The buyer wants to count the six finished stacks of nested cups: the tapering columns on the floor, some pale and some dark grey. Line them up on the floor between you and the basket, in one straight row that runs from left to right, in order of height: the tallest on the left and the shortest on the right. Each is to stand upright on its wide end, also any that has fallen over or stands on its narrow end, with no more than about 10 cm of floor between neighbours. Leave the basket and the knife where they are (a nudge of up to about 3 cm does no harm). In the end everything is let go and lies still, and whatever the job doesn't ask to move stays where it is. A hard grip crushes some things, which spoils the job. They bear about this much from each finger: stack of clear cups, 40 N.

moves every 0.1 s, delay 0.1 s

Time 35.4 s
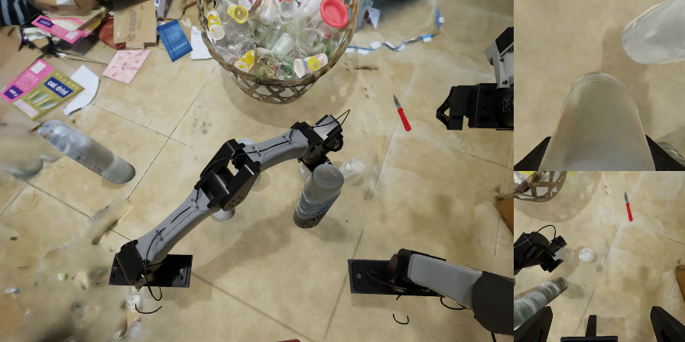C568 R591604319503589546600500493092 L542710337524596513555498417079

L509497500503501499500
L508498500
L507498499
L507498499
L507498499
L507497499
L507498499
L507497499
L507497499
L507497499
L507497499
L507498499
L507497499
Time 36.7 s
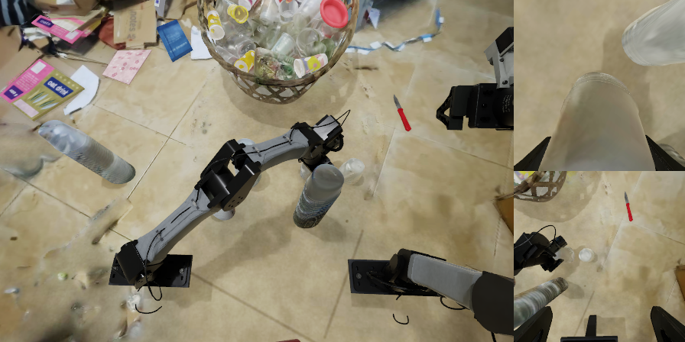C568 R591604319503589546600500493092 L542710337524596514555498417079

L506497499
L505498500
L505498501
L505498501
L505497501
L504497501
L504498501
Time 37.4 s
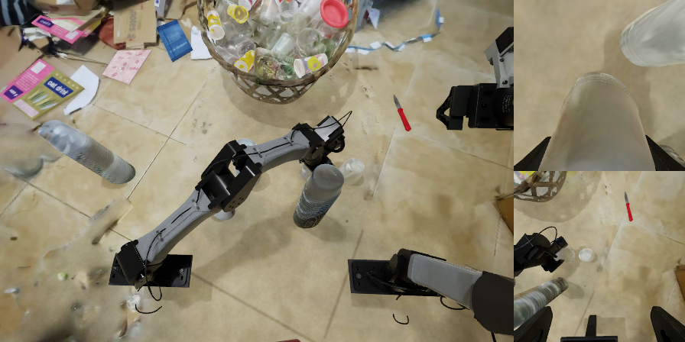C568 R591604319503589546600500493092 L543710337524596515555499416079

L504498501
L504497501
L504497501501500499514
L504498501501500499514
L504497501501500499509
L504498500
L504497501
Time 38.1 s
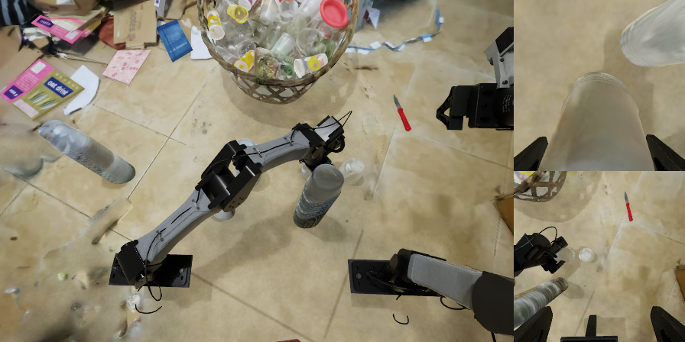C568 R591604319503589546600500493092 L543710337524596515555499416092

L504498501
L502487499
L500477499
L497459497
L495442496
L494414502503501496500
L494393508506502493500
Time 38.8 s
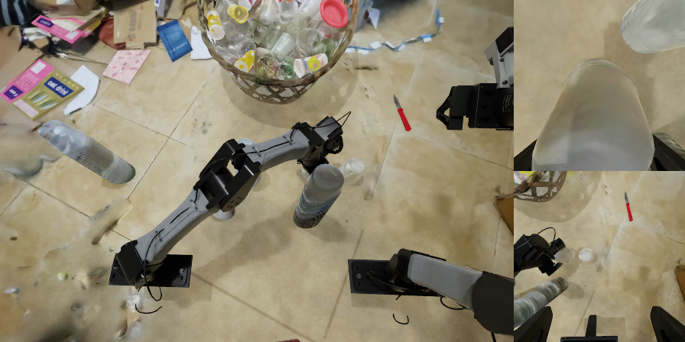C568 R591604319503589546600500493092 L539706334520597511555499417092

L490385510507503492500
L485389510507504492500
L479396509506504492500
L479398506507504492500
L483394497508505489500
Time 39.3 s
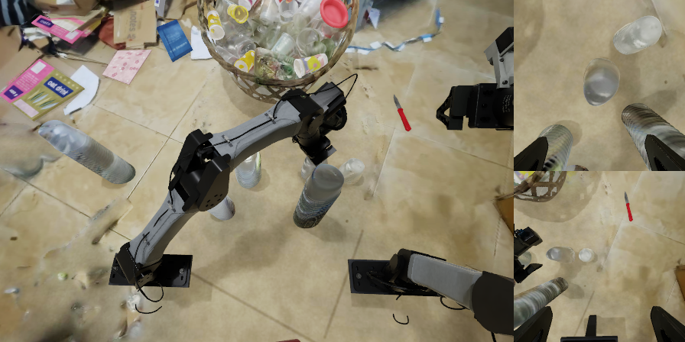C568 R591604319503589546600500493092 L533673335522596514554500416092

L487388489509506487500
L488390475509506486500
L488395465509505486500
L486412453507505489500
L485431441504506493500
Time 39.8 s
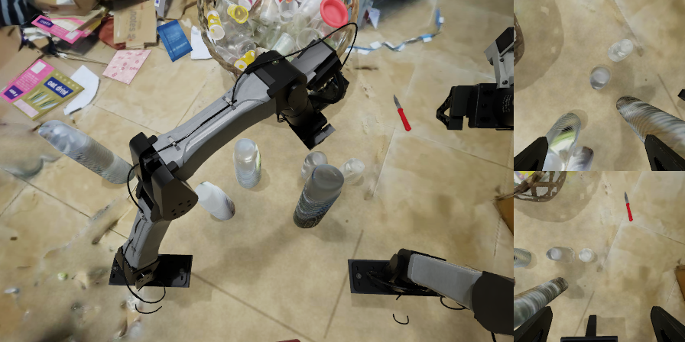C568 R591604319503589546600500493092 L527638330534592522551502414092

L490456432501507498500
L493472429499507502500
L501481438499506502500
L507484449500504501500
L507492469
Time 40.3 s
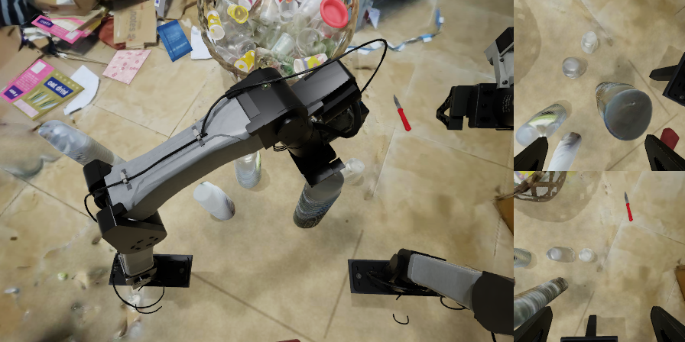C568 R591604319503589546600500493092 L527625303536592516539501408092

L506498483
L503503494502498498500
L498506498
L495498500
L494492499502499498500
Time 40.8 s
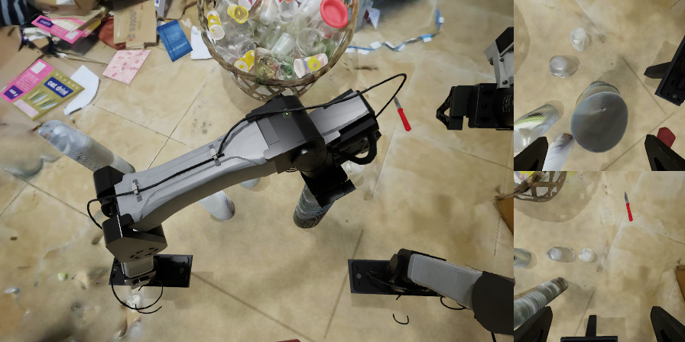C568 R591604319503589546600500493092 L531630297534593516539501408092

L494487499502499497500
L494486499502500497500
L494485498502500496500
L494484498502500496500
L494484498502500497500
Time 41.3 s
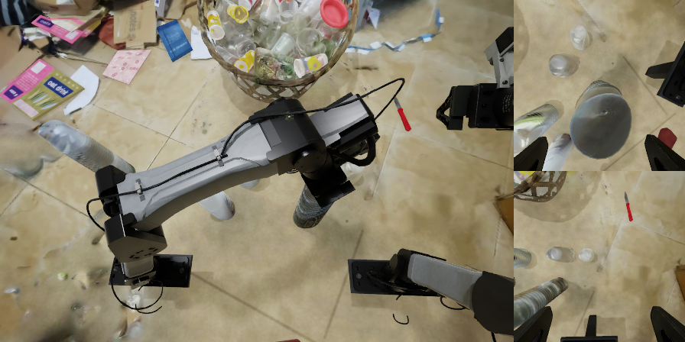C568 R591604319503589546600500493092 L531632297534593516539501408092

L494482498502500496500
L494482498502500496500
L494482498502500496500
L494482498502500496500
L494482498502500496500
L494482498502500496500
L494482498502500496500
L495484499502500497500
L497490499
